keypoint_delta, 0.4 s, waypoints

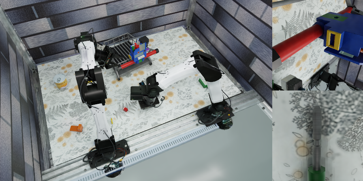R 57 937 578, -7 97 22, 95 -1 32, 15. L -93 731 727, 75 59 29, 50 -81 31, 50. Camera 955, 0 81 59, 100 0 0

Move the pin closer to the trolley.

R503502501502498509493499504 L500500500503496501498503498
